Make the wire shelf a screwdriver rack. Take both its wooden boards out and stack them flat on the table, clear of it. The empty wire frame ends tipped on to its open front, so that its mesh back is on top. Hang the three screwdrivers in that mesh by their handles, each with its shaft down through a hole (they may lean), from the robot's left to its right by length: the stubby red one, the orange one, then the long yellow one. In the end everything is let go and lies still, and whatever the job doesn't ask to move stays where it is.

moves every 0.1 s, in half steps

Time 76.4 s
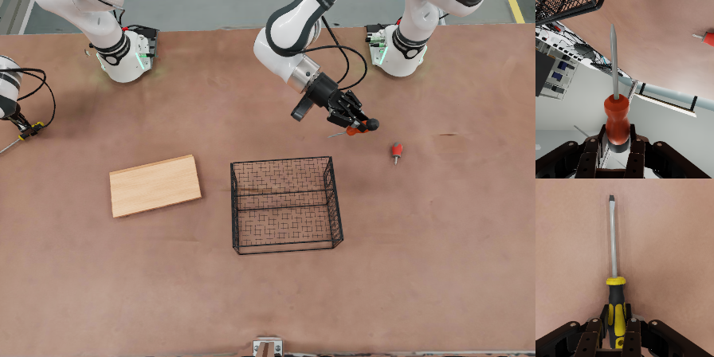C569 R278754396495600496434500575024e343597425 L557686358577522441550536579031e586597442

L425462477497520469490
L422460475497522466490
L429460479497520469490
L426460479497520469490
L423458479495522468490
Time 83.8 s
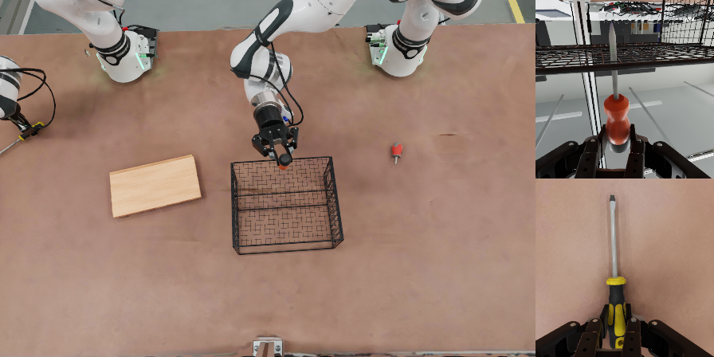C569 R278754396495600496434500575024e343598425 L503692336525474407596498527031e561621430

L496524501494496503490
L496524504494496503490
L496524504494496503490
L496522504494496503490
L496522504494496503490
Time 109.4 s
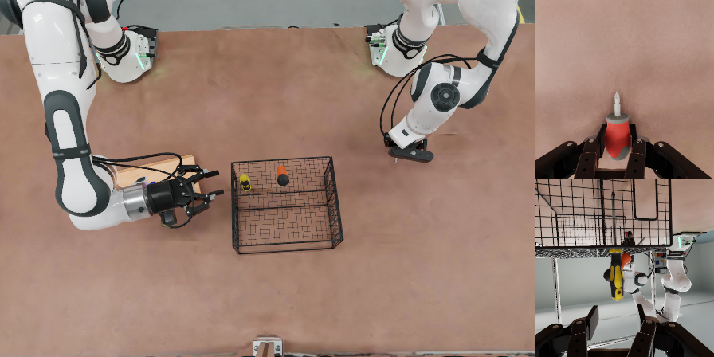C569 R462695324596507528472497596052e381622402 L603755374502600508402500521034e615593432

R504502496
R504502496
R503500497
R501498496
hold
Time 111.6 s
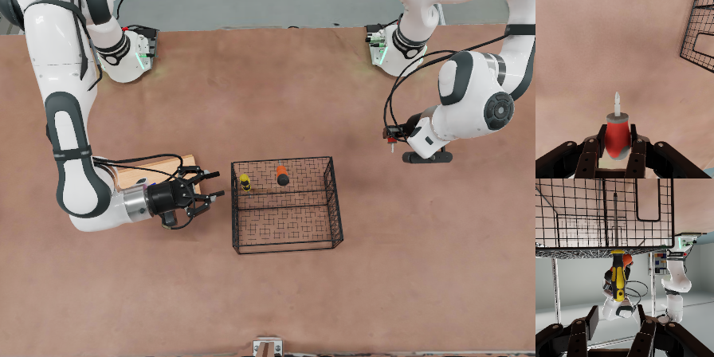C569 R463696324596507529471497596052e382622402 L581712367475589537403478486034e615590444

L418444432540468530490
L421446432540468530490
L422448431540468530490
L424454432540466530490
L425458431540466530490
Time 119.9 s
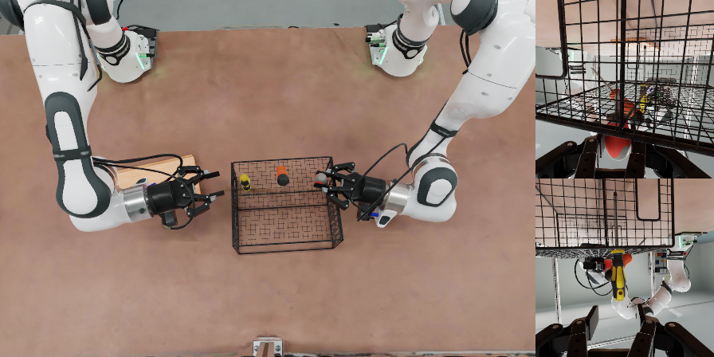C569 R463696324596507529472497596052e381622402 L525707330403495522478502403034e619627395

L501518504492504500490
L501516504492504500490
L502516507492504500490
L502516507492504500490
L500514506494504500490
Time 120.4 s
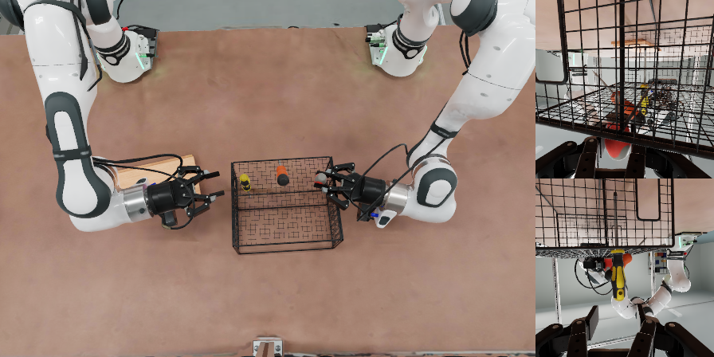C569 R463696324596507529472497596052e381622402 L525709331403496523476500403034e619627395

L500510503
L500504500
hold
hold
hold
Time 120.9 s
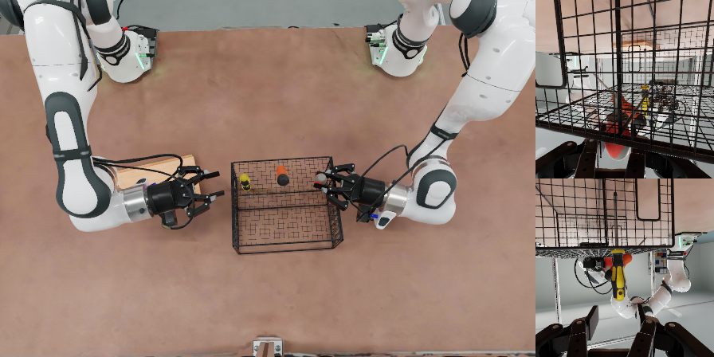C569 R463696324596507529472497596052e381622402 L525709331403496524476499403034e619628395

hold
L500504503500500500519
L500502503500500500519
L500502503500500500519
L500502500501498501511
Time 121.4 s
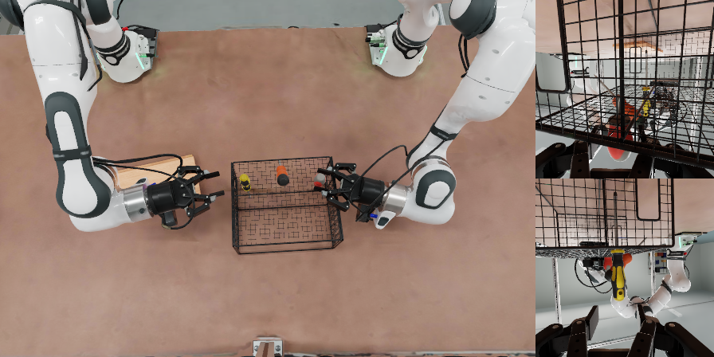C569 R463695324596507529472497596052e381622402 L525710332403496525475499403052e619629394

L500496497
L500490494
L500488494
L500488494
L501490496
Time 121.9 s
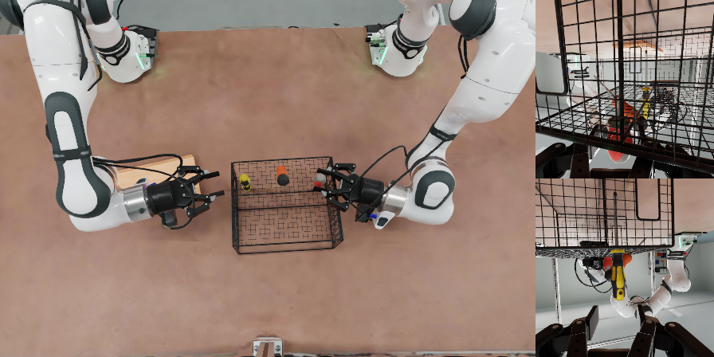C569 R463695324596507529472497596052e381622402 L525710331403496525475499403052e619629394

L503492497
L501494499
L500494500
L499496501
L527496495
L556498488
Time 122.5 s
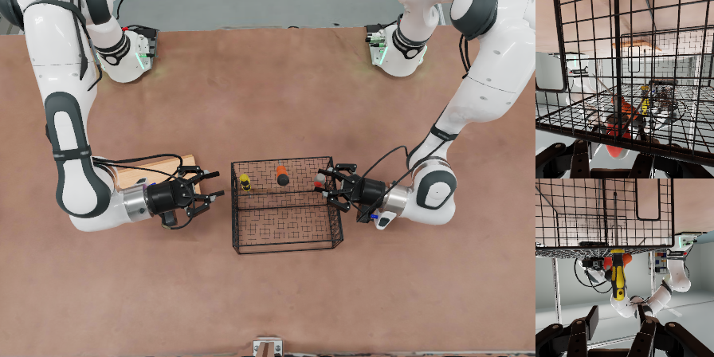C569 R463695324596507529472497596052e381622402 L526710330403496524476498403052e620629394

L580496483
L589494486
L579494493
L555462500500508497500
L534430505501510496500
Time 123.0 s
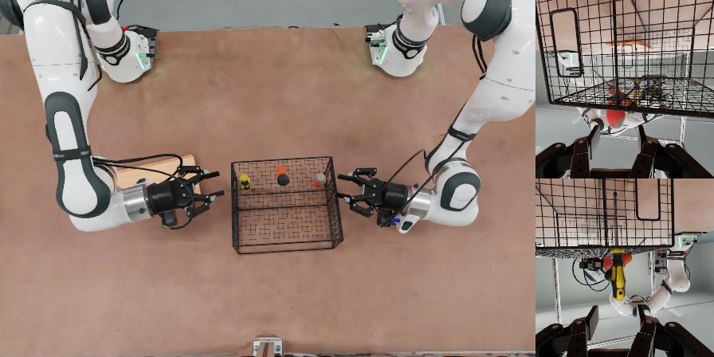C569 R463695324596507529472497596052e381622402 L539707325402494520480498402052e625628395

L517438511501510496500
L509458514503510494500
L506486520503508494500
L505504524504508496500
L505512524504508496500
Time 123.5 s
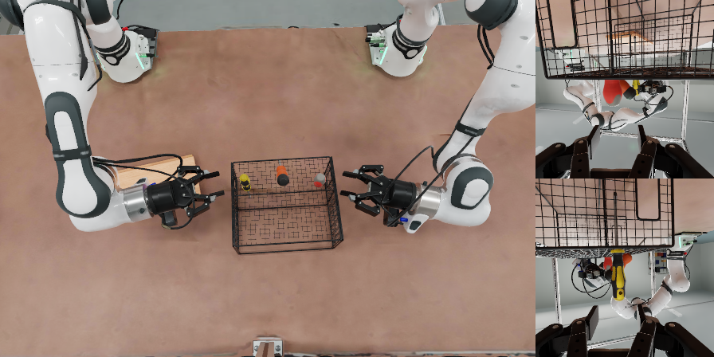C569 R463695324596507529472497596052e381622402 L540699324402495521479497402052e625624398

L506512523504508496500
L505506515503506497500
L504502510
L501500504
hold
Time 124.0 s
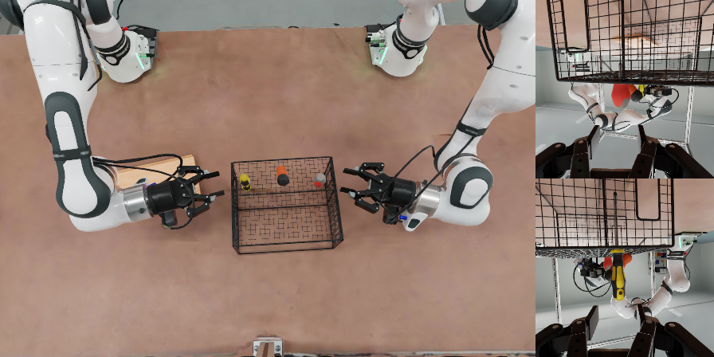C569 R463695324596507529472497596052e381622402 L541700327403496524476499403052e625624398

hold
hold
hold
hold
hold
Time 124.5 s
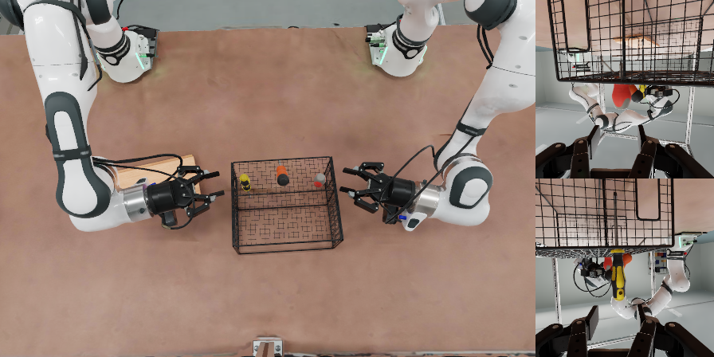C569 R463695324596507529472497596052e381622402 L541700327403496524476499403052e625624398

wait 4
L489496497508500491500
L479490496515500481500
L466484495521500470500
L457480495523500461500
L455478495526500458500
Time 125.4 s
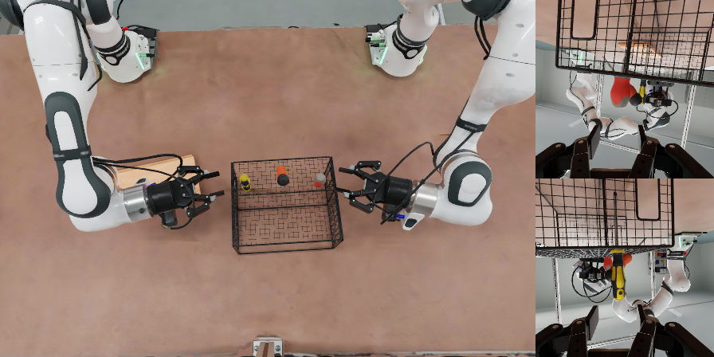C569 R463695324596507529472497596052e381622402 L537698327403504525476512404052e622620400

L455480498527498457500
L458486498529498456500
L459494497529498456500
L460500495527498457500
L460502489529498458500
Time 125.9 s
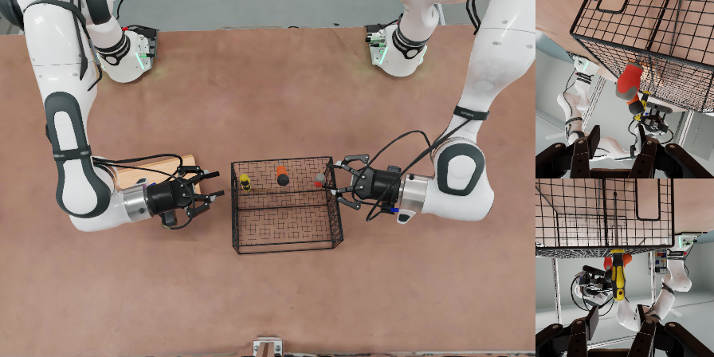C569 R463695324596507529472497596052e381622402 L527693327408527529483539409052e614613406

L459508485528498460500
L457512484528498460500
L456518482528498460500
L456522480528498460500
L467522479519498471500
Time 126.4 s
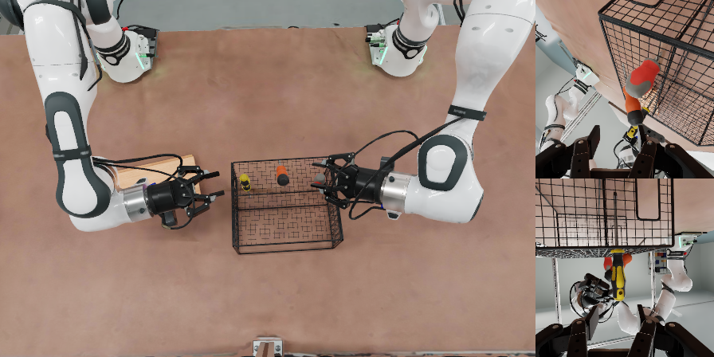C569 R463695324596507529472497596052e381622402 L520692328418544536496558419052e608613407

L468528475518500476500
L471532475517500477500
L473534476518500478500
L477528481514500483500
L478524482512502487500
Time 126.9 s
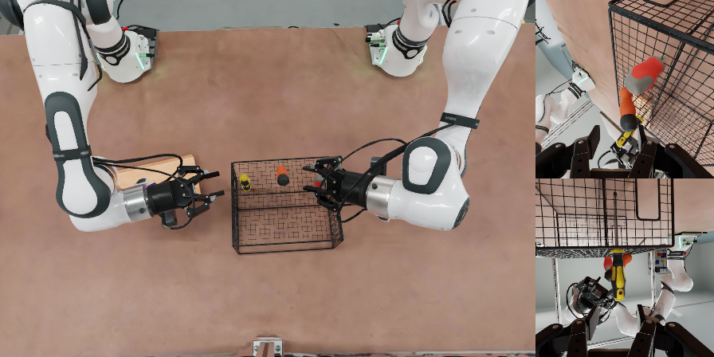C569 R463695324596507529472497596052e381622402 L515695326424552540506566425052e603616404

L481522485512502487500
L481520485514502486500
L480520486514502486500
L481520485511502488500
L486520486507502493500
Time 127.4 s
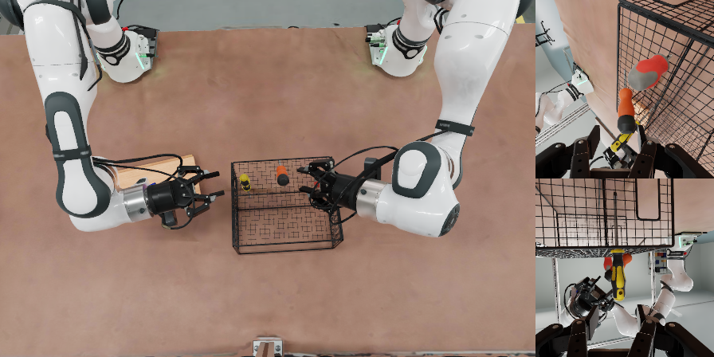C569 R463695324596507529472497596052e381622402 L512696326429556543512570430052e601620402

L493518487504502496500
L497518489
L498516490
L497514492
L496512493
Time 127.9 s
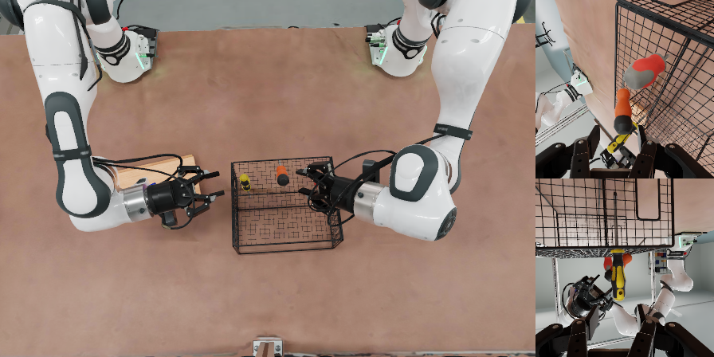C569 R463695324596507529472497596052e381622402 L512697325430556544513571430052e600622401

L497510494
L497504497
hold
L499496501
L500496503
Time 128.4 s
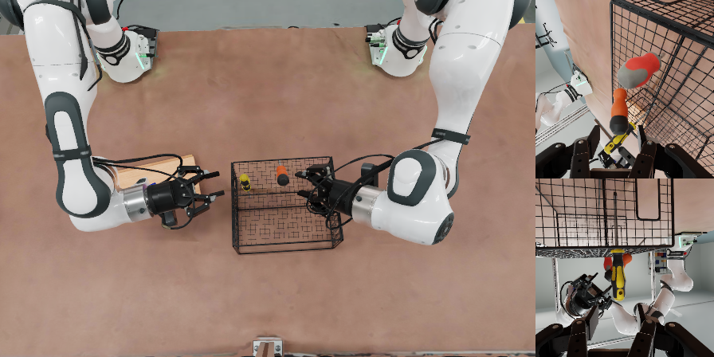C569 R463695324596507529472497596052e381622402 L511698324430556545513571431052e599624400

L500496503
hold
hold
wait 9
L503502503
hold
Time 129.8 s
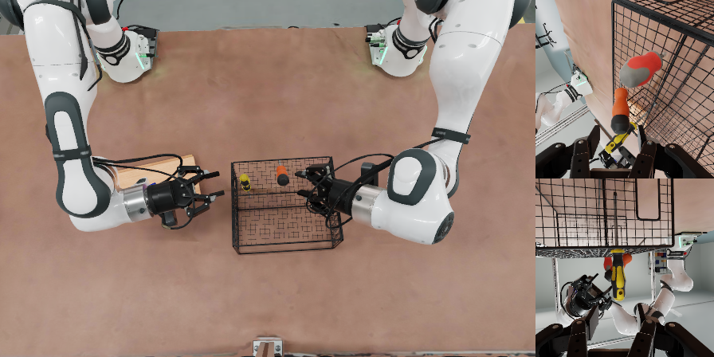C569 R463695324596507529472497596052e381622402 L511698324430556545513571431052e599624400

hold
hold
hold
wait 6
L485510507
L472522515501500501500
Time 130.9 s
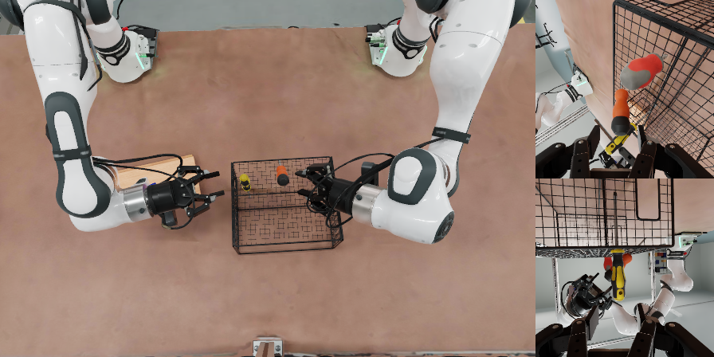C569 R463695324596507529472497596052e381622402 L511698325430556545513571431052e599623400

L462530522
L457536525503498500500
L457536522
L458532518
L463526512
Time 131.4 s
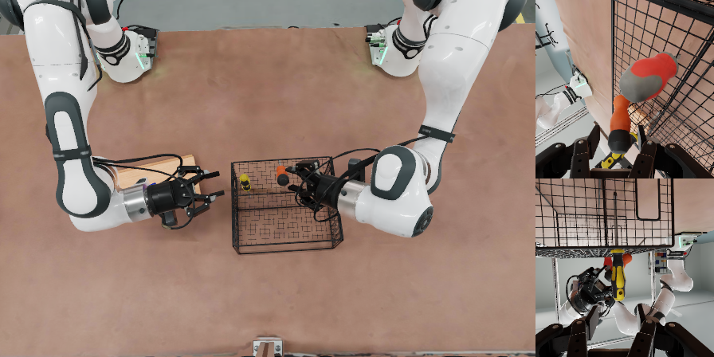C569 R463695324596507529472497596052e381622402 L505704330431556546513572432052e597623401

L473516505
L476512502501496504500
L477512500501496504500
L475512500503496506500
L472512501503496506500
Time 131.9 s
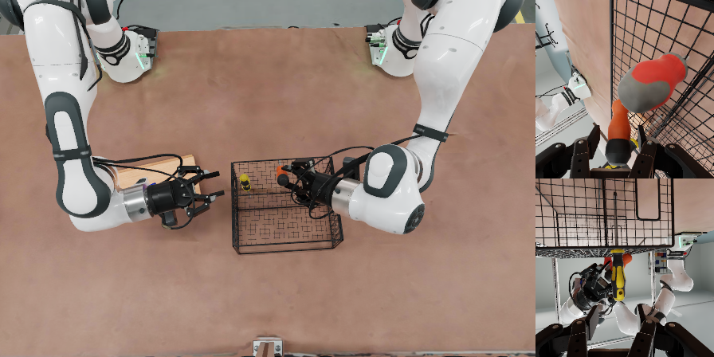C569 R463695324596507529472497596052e381622402 L503706332432556547514573433052e596623401

L470512499502496507500
L469512498500496506500
L473510496500496506500
L476506493500496506500
L480504492502496507460
